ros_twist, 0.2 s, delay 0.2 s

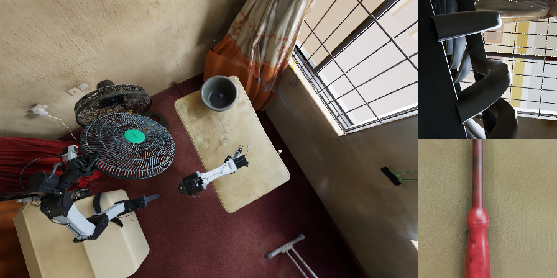R 52 -549 70, 16 -22 -96, -77 -64 1, 55. L 250 54 555, 45 -88 -14, 9 -11 99, 17. Camera 14 -366 1270, 20 -7 -98, -33 -94 0

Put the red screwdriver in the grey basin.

right_twist: {linear: {x: 0.001, y: -0.003, z: -0.064}, angular: {x: 0.00, y: 0.00, z: 0.02}}
right_gripper: {position: 0.054}
left_twist: {linear: {x: 0.000, y: 0.000, z: 0.000}, angular: {x: 0.00, y: 0.00, z: 0.00}}
left_gripper: {position: 0.000}
